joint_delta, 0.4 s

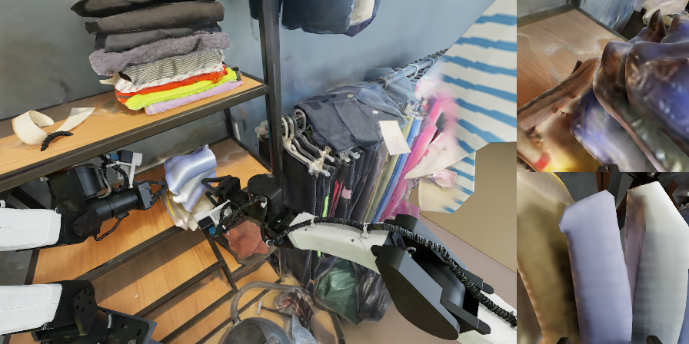R joints 61 175 143 36 -13 -87, 334 284 84, 27 96 6, 2 -7 100, 45. L joints 18 70 13 29 36 -5, 316 402 100, 86 -33 -38, -19 -92 35, 2. Camera -4 25 477, 71 23 -67, 21 -97 -11

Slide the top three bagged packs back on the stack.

R500500500500500500501 L497500501496502499499
